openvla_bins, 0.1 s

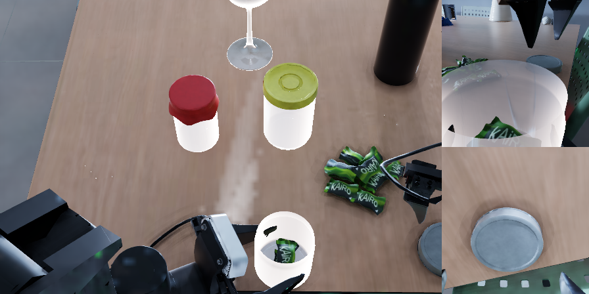R 289 97 705, 2 64 77, 93 26 -25, 86. L 73 133 726, 92 -33 22, 39 74 -55, 69. Camera 705, -5 -58 -81

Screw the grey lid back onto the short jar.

128 128 128 128 128 128 255 128 128 128 128 128 128 83
